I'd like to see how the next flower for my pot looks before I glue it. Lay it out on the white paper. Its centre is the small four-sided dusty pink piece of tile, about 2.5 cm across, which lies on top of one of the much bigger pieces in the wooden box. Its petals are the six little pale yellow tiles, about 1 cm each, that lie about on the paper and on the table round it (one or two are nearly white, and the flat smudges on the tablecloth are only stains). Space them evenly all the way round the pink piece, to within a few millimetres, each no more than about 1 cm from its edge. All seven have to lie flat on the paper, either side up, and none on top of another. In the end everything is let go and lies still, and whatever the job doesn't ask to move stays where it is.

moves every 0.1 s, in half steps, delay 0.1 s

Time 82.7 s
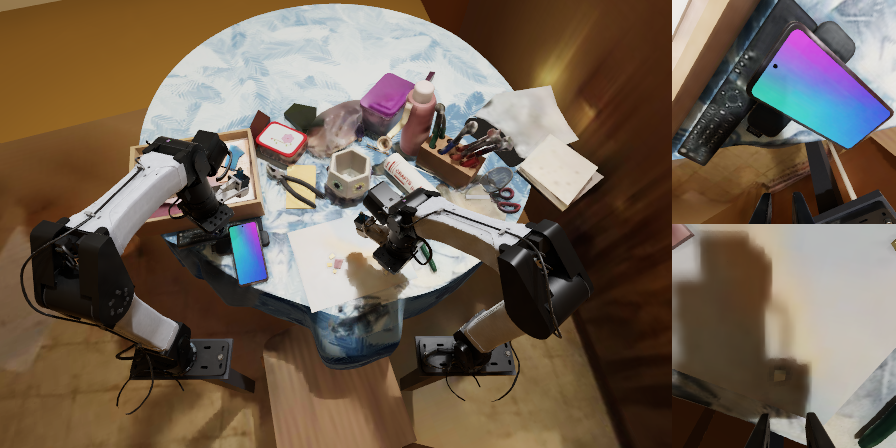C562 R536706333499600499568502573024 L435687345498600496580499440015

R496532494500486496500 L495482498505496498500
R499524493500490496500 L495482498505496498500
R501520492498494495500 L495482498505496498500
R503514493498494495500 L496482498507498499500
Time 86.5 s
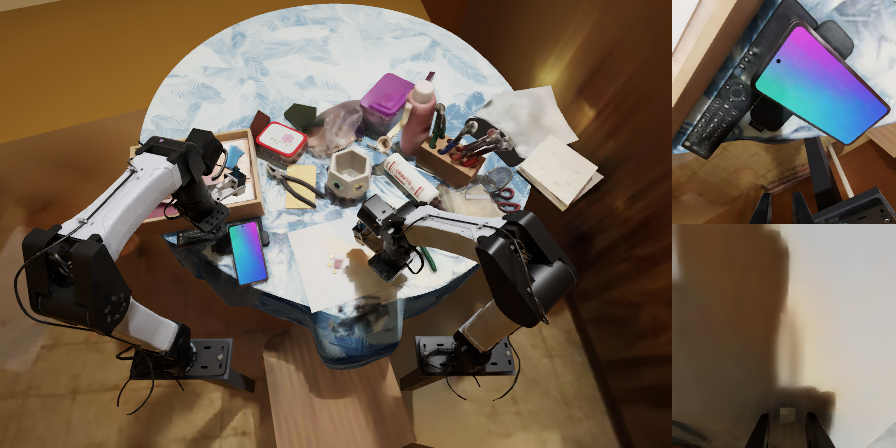C562 R535714331501600499573500568024 L434685345499600498580500441015

hold
hold
hold
R499502502500504500476
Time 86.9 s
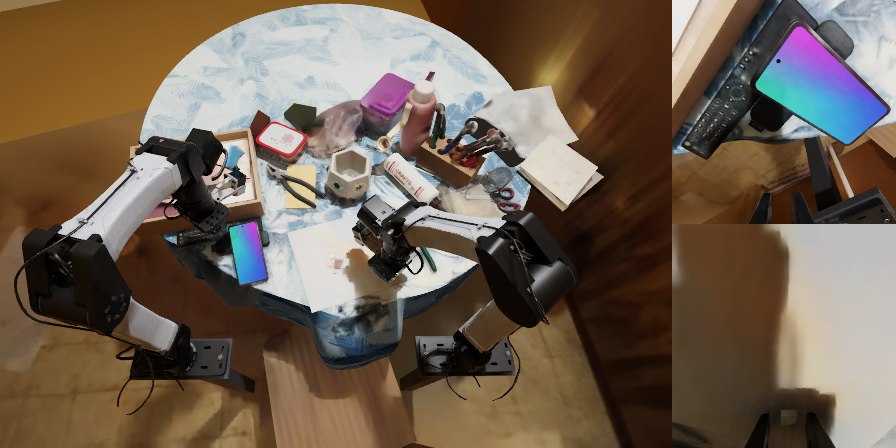C562 R535715331500600499573500568024 L434685345499600498580500441015

R500502500500504500476
R500500500500504500492
R500500500500502500494
R500500500500502500494
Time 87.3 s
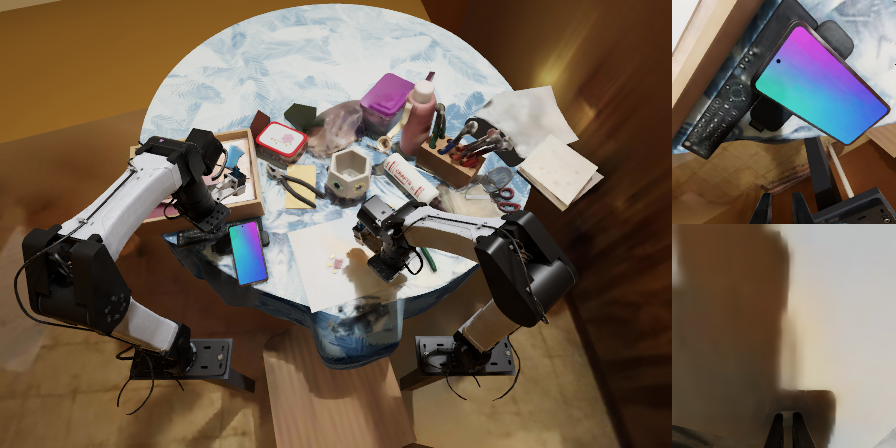C562 R534715331500600499574500567007 L434685345499600498580500441015

R500500500500502500494
R498480505
R493458510
R482442511
R471432511
R446440504500506500494
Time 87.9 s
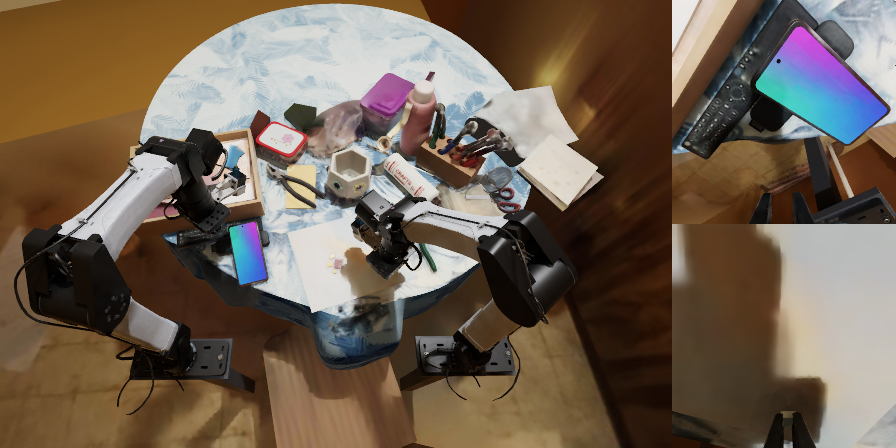C562 R533711333500600499574500567007 L434685345499600498580500441015

R427448497498510499494
R409466498497514497494
R407482497497518497494
R429498496497520497494
